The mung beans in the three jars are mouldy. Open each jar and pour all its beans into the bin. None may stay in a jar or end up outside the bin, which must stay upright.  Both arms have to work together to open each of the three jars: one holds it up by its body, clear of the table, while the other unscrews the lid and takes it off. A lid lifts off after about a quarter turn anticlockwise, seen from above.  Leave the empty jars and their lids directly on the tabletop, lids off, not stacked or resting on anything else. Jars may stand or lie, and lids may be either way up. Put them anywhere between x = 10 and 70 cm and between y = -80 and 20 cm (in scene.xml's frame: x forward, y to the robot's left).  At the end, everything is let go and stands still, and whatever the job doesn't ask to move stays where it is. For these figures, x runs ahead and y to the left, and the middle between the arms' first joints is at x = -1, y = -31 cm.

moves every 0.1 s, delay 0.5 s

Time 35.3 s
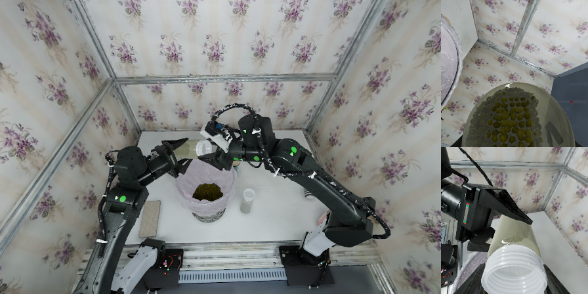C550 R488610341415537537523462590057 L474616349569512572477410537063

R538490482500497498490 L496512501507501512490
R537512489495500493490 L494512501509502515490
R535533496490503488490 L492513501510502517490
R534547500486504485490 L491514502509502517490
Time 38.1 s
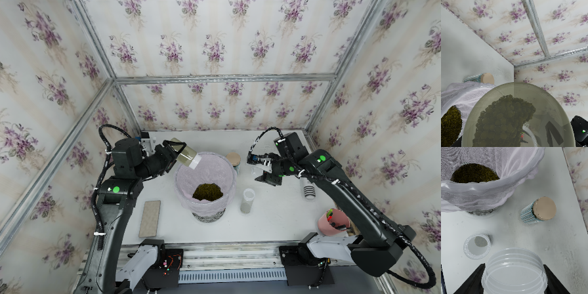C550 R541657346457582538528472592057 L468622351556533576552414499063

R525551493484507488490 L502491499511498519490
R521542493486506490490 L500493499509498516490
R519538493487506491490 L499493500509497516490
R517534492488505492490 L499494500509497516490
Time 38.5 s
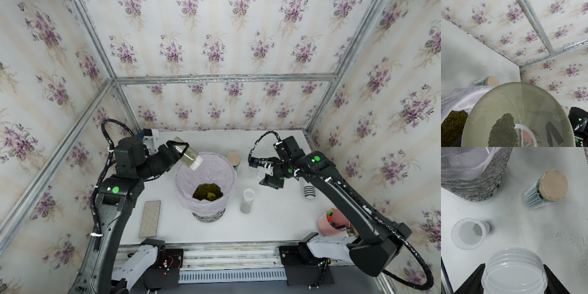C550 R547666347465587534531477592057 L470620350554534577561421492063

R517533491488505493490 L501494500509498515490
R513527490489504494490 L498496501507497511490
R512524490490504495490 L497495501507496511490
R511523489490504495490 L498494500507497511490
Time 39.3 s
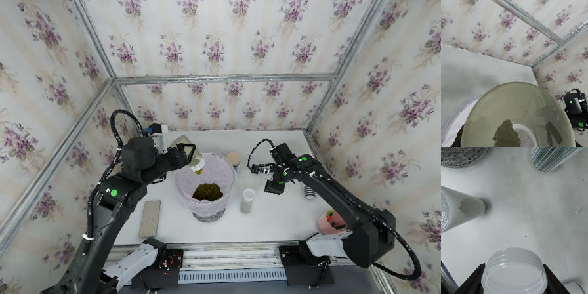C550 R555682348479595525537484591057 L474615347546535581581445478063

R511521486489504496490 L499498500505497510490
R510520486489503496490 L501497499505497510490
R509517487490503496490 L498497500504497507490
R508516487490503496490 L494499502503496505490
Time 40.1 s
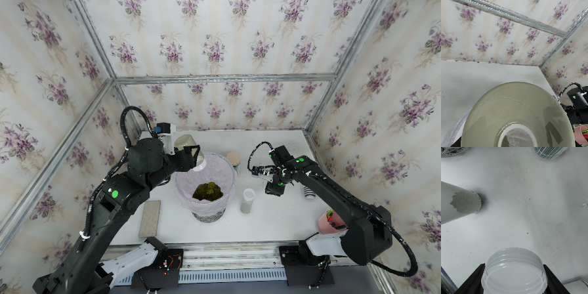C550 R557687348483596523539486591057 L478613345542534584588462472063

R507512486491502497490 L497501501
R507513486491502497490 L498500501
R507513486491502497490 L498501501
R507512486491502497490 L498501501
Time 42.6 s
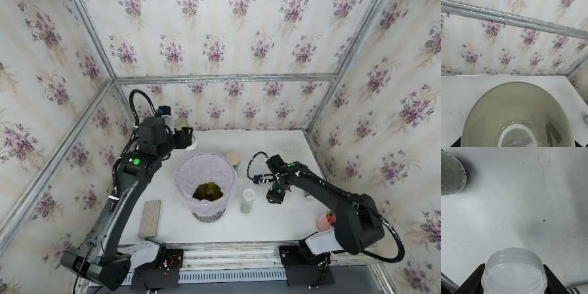C550 R565704343497599510546492588057 L468619373527535590595475481063

R509524484491502497490 L491525531503502503490
R509521482490502497490 L494522525502502502490
R509520482491502497490 L494525524502502502490
R508519483491502497490 L493525524504502503490
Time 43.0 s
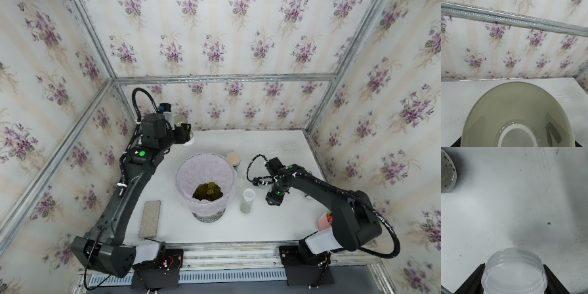C550 R565709343498600510546493588057 L465624383525535590596478481063

R508521482490502497490 L490530527504502503490
R509519481490502497490 L493526522503502502490
R509517481490502497490 L493526521503502502490
R509516480491502497490 L493525521504502503490
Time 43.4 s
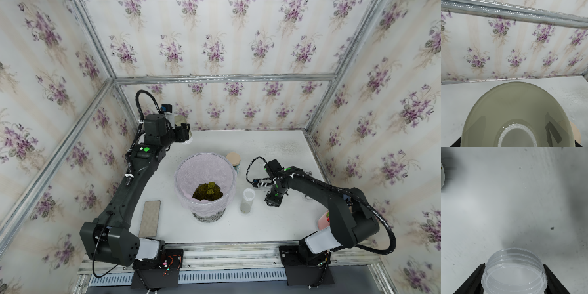C550 R565713343498599510547492588057 L462632391524536590597482481063

R509517481491502497490 L490531525503502503490
R509516480490502496490 L492528520502502502490
R509515480490502496490 L492529518502502502490
R509514480490502497490 L493529518503502503490
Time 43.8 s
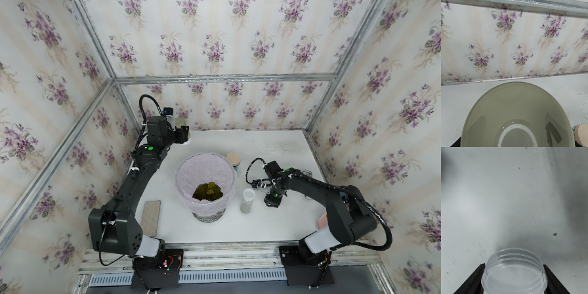C550 R565716344498600510547493588057 L459641398523536590597485481063

R509514479490502497490 L491534521504502503490
R509513479490502497490 L490541522503502503490
R509512479489502497490 L489543520503502503490
R509511479489502496490 L491535518504502503490
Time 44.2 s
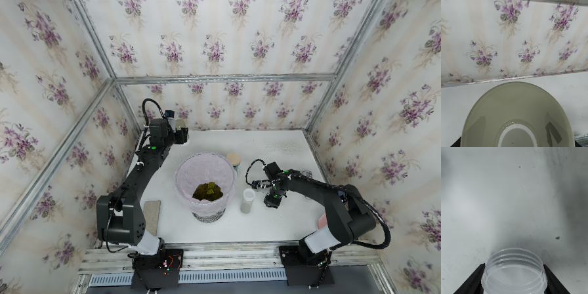C550 R565718344498599510547492588057 L456650405522537590597489481063

R509511478489502496490 L492533516505502503490
R509510479490502497490 L493533516505502503490
R509509479490502497490 L494529512504501502490
R509509479490502497490 L493533511504501502490
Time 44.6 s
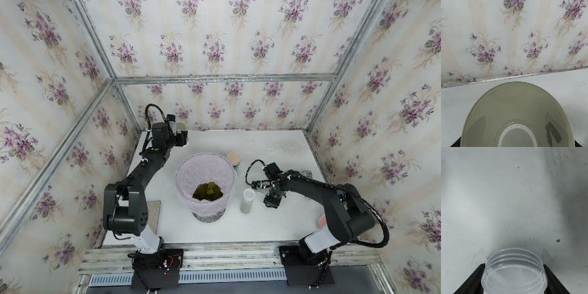C550 R565718344497599511547492588057 L453663411521538590598493480063

R509509478490502497490 L493535510504501502490
R509509478490502497490 L493538510504501502490
R509509478490502497490 L494541508503501502490
R509509478490502497490 L496526504503501501490
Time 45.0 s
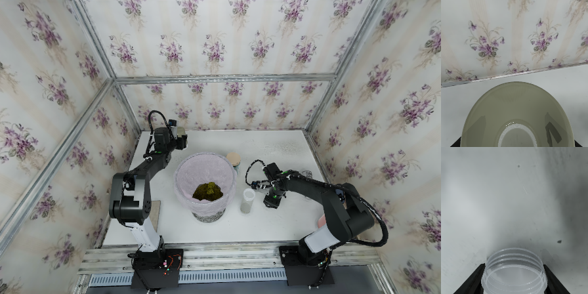C550 R565719344498599510547492588057 L450674416520538590598497479063

R509509478490502497490 L497521502503501500490
R508507481491501497490 L498518501504501500490
R506505486492501498490 L498518500503501500490
R504503491495501499490 L499523497
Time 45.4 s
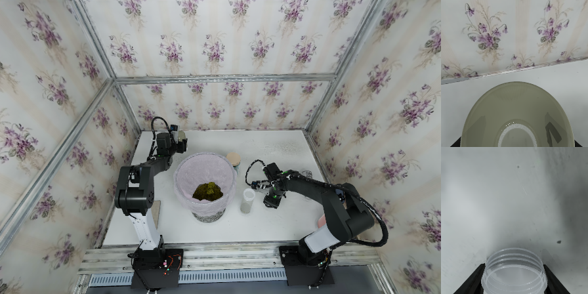C550 R565719344498599510547492588057 L448686420519537591598500479063

R502502494496501499490 L499521496
R501501495497500500490 L499518497
R501501495 L499515497
R501501495 L499514496
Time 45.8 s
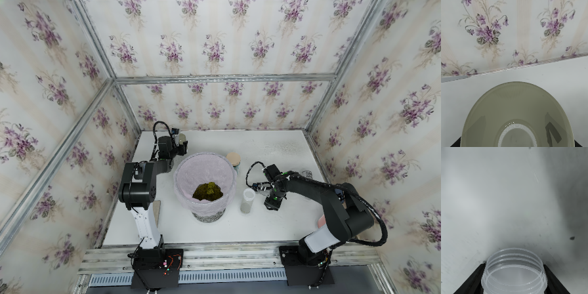C550 R567721341500600505548496588057 L448692421519535592598502479063

R501501495 L499514496
R501501495 L499517495
R501501495 L499517495
R500501495 L499517495
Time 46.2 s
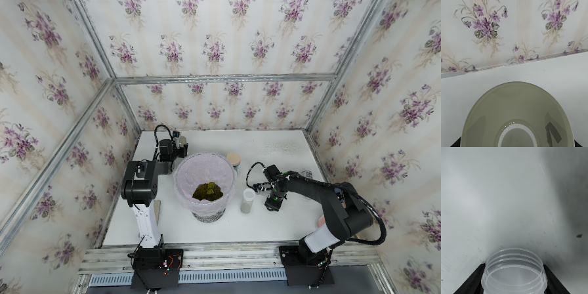C550 R567721340500600504548496587057 L448696421519535592598502479063

R500501495 L499515495
R500501496 L499513495
R500501497 L499512495
R500501497 L499511495
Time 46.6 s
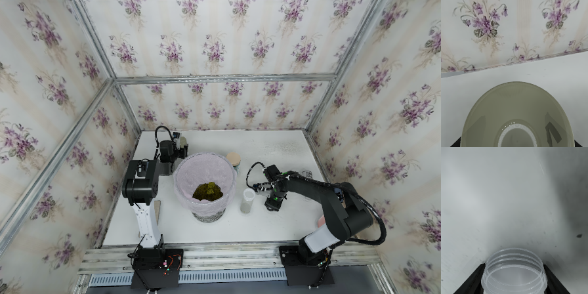C550 R567721340500600504548496587057 L448698421519534592598502479063

R500501498 L499510495
R500501498 L499510495
L499510495
L499511495
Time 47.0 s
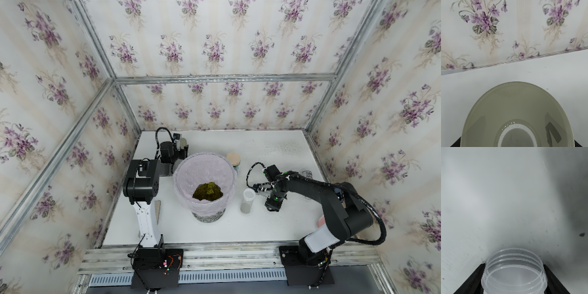C550 R567721340500600503548497587057 L448699421519534592598502479063

L499510495
L500506497
L500505497
L500505497
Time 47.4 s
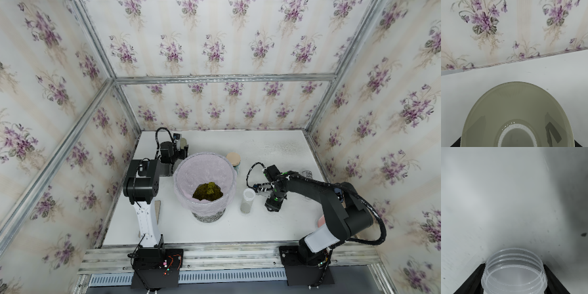C550 R567721339500600503548497587057 L448699421519534592598502479063

L500505497
L500505497
L500505497
L500505498
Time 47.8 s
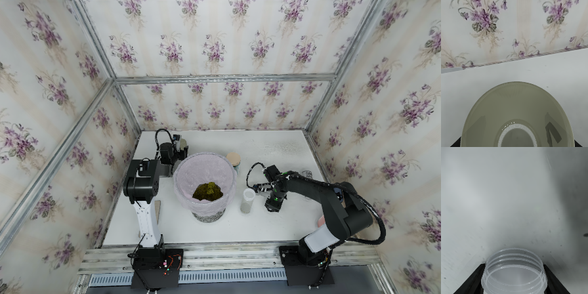C550 R567721339500600502549498587057 L448700421519534592598502479063

L500505498
L500505498
L500505498
L500505499
R500500500500500500526 L500505499498500499531
R500500500500500500526 L500505499498500499531
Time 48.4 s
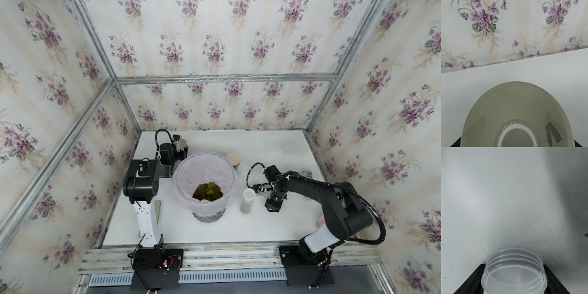C550 R567721339500600502549498587057 L448700421520533592598502478063

R500500500500500500519 L500505499498500499523
L500503499
L500503499
L500503499
R500488500 L498496489
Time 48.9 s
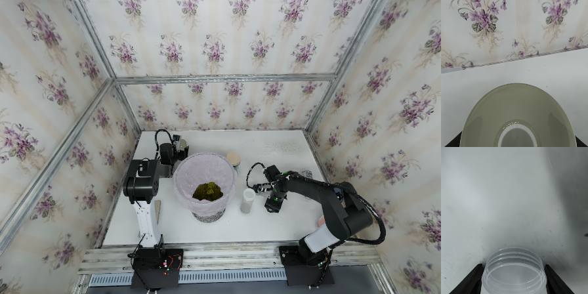C550 R567721339500600502549498587081 L448700420520533592598502478092

R500477500 L495488480
R498456501502501501500 L492474464
R495437505506503503500 L489452456
R489429502510508506500 L488436452506499495500
R486431495512513508500 L488434452506499490500
R484441488512517510500 L489442456503498483500
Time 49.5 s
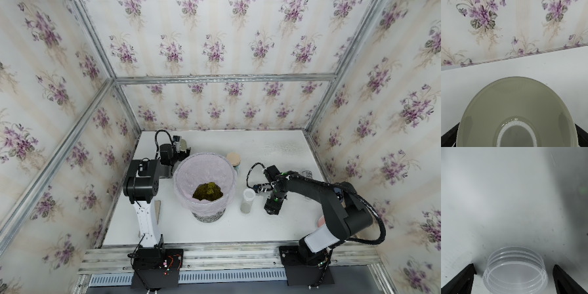C550 R568720338501600499549500587081 L447704417520537591598501478092

R481448486513519512500 L491449460501497477500
R477454485514520514500 L493455464500497474500
R473456484515520515500 L494458465500498472500
R470459482516520517500 L495460467500498471500
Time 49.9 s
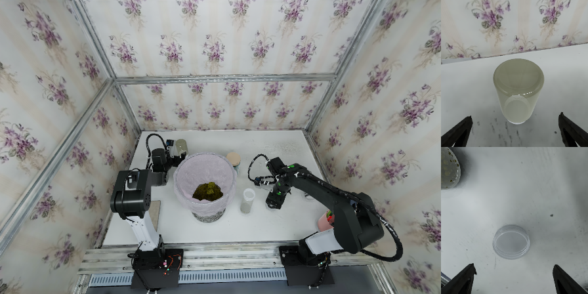C550 R565701340496599510553493585081 L442689402519533592598498480092

R470461482517521517500 L495460468500498470500
R472465487517522518500 L497461470500498471500
R475469493517522518500 L497463472500498472500
R484478503513520514500 L500476480499499479500
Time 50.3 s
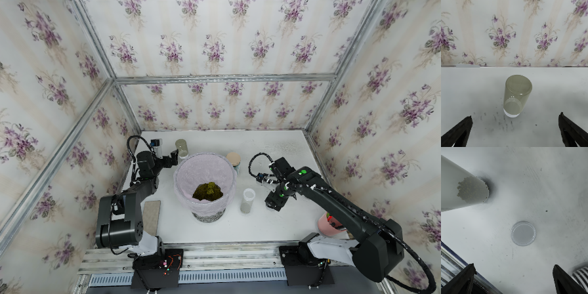C550 R558688333486596523564491576081 L437673391521525595596478484092

R485480509513519514500 L500480482498500481500
R484480511513517513500 L500483483498500483500
R485480511512514512500 L500484485499499486500
R485479511512512513500 L501482485500499487500
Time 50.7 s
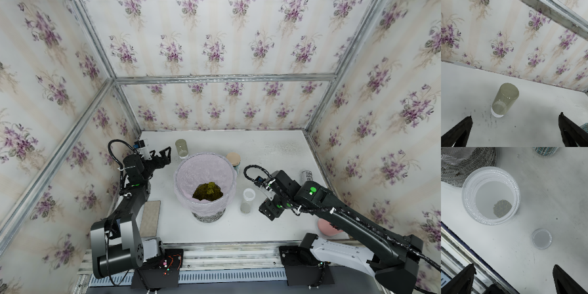C550 R547678323475589538574492567081 L433659381522515596586451488092

R486479512512512513500 L501484486500500488500
R486480511511510512500 L499486487500499489500
R489482510510509510500 L500489490500500492500
R491483511509509510500 L502490491500500494500
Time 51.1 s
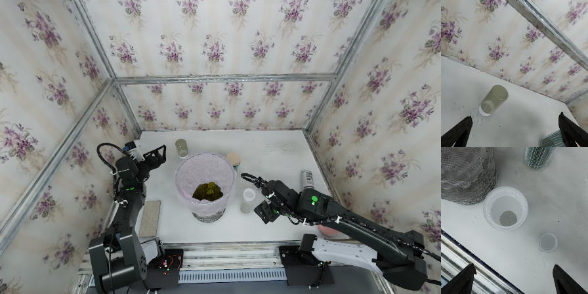C550 R544676323474585545580493559081 L431655378523512597579440489092

R490484510509508509500 L502491491500500494500
R489484510509507509500 L501488490500499494500
R490485509508506509500 L501488491501499495500
R490485509508506509500 L501489492501499495500
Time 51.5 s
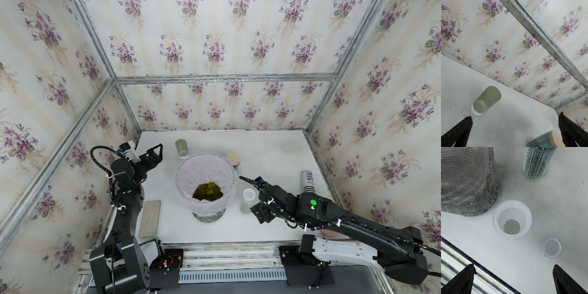C550 R541674324472581551584495553081 L430651375523510597573432490092

R490485509508506509500 L501489492501500495500
R491486508507506508500 L501491493501500497500
R493487508507505507500 L501492494
R495488508506505506500 L502494495
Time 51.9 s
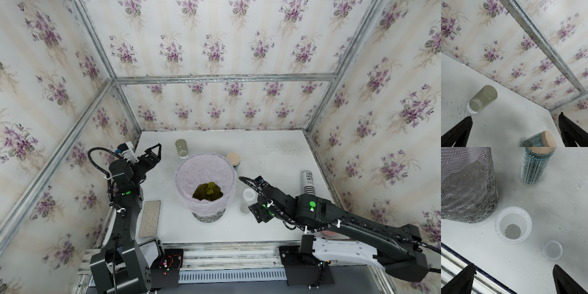C550 R540673324472579555586496550081 L430649373523509597569428490092

R495487507506504506500 L502494495
R495488507506504506500 L502494496
R495488507506503506500 L502494496
R495488507505503506500 L501494496
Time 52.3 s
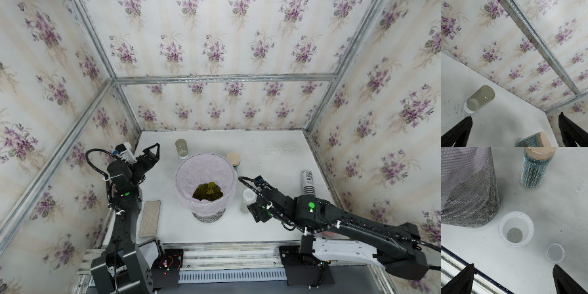C550 R539672324471577557587497549081 L430648372523508597567426490092

R495488507505503506500 L502494496
R495488507505503506500 L502494496
R495488506505503506500 L502494496
R495488506505503506500 L502494496
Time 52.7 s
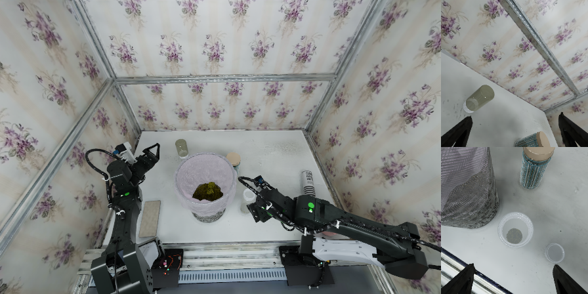C550 R539672324471577557588497548081 L430648372523508597566426490092

R496489506505503505500 L502494496
R497490506505503505500 L501495496
R497490505504503505500 L501497498
R497490505504502505500
R497491504504502504500
R497491504504502504500
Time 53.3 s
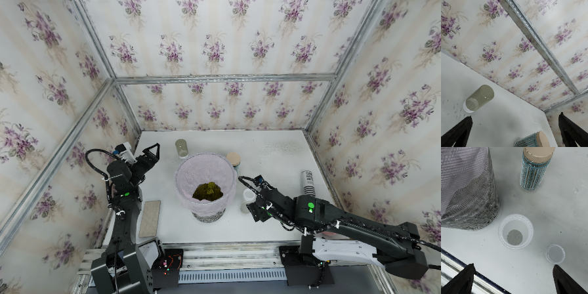C550 R538671325471576558588497548081 L430647372523507597566426490092

R497491504504502504500
R497491504504502504500
R497491504504502504500
R498492504503502504500
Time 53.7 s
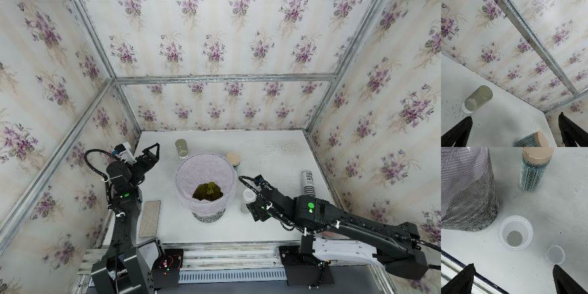C550 R538671325471576559588497547081 L430647371523507597566426490092

R499493503502501503500
R499495502
R500497501
R500497501
R500497501
R500497501
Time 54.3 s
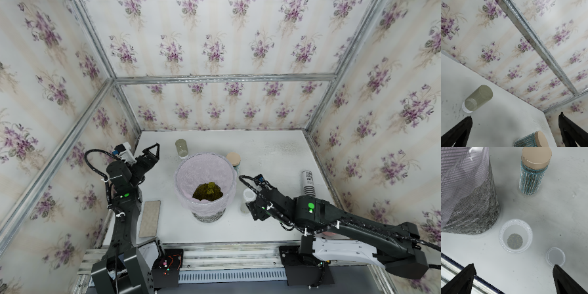C550 R537670326470573561589498546081 L430647371523507597566426490092

R500497501
R500497501
R500497501
R500497501
R500497501
R500497501
R496505508
R493512516
R493514515
R491518513
R488517511499496500500
R489516511499497500500
R489516509499497500500
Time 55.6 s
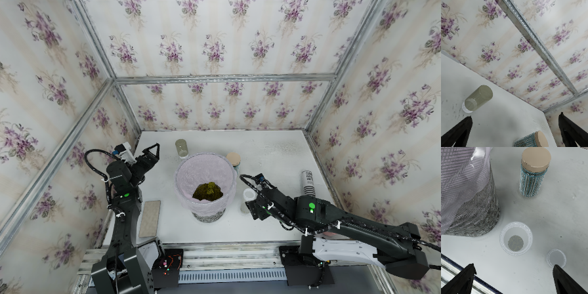C550 R537670328470572563590499544081 L430647371523507597566426490092

R490513506499496500500
R492512505499497500500
R493512504499497500500
R493512504498497500500
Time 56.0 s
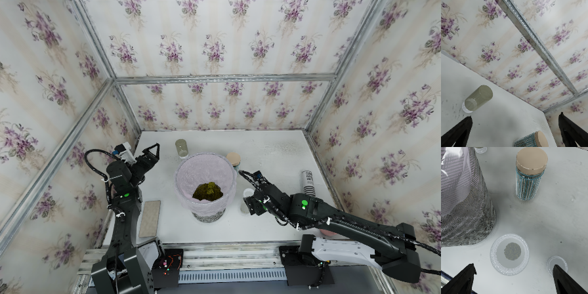C550 R536674333471572563590498543081 L430647371523507597566426490092

R494513504498497499500
R494511503498497499500
R495511501498497499500
R496510500498497499500
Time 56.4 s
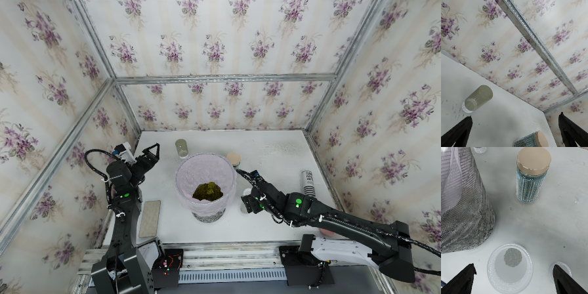C550 R534677335470571564590499543081 L430647371523507597566426490092

R497509499498497499500
R497508499498497499500
R498508499498497499500
R498508498498498499500
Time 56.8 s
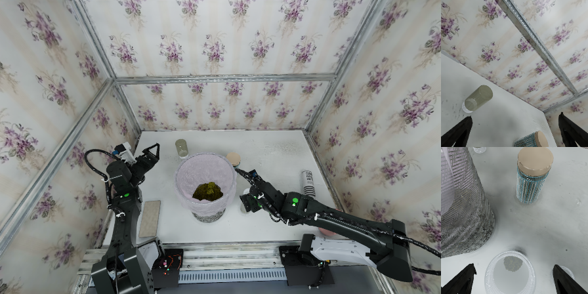C550 R533678337470571563590499544081 L430647371523507597566426490092

R498508498498498499500
R498507498498498499500
R498507498498498499500
R499507498497498499500
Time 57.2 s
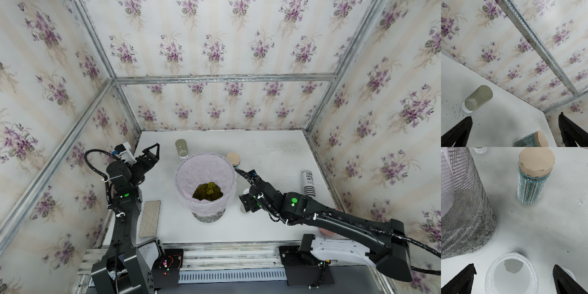C550 R533679337469571564590499544081 L430647371523507597566426490092

R499508498497498498500
R499508498497498498500
R498507497498498498500
R499507497498498499500
R499506498498498499500
R499506498498498499500
R499506497498498499500
R499506497498498499500
R499506497498498499500
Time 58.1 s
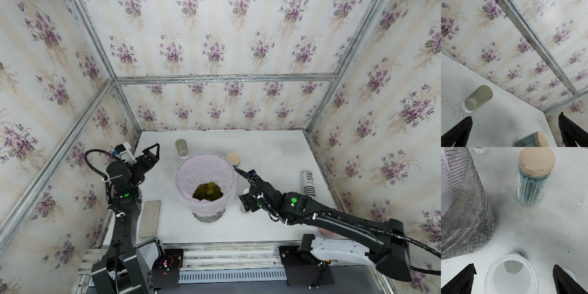C550 R533679337470571563590499544081 L430647371523507597566426490092

R499506496498498499500
R499506496498498499500
R499506497498498499500
R500505497
R500505497
R499505497498498499500
R499505497
R499505497
R499505497
R500505497
R500505497
R500504498
R500503499
R500502499
R500502499
R500502499
R500502499
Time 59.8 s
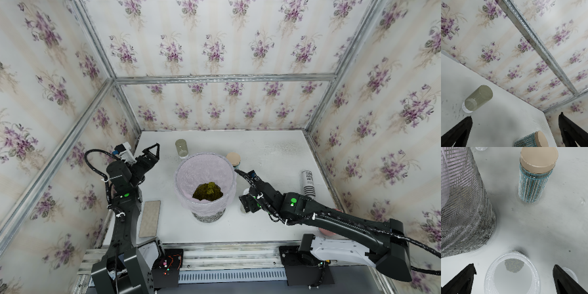C550 R533680337469572562589500545081 L430647371523507597566426490092

R500502499
R500502499
R500502499
R500502499
hold
R501502500499500499460
R501502500499500499460
R501502500500500499469
R500502499500499499483
R501502499500500499484
R501502500500500499484
R502487501501500502490
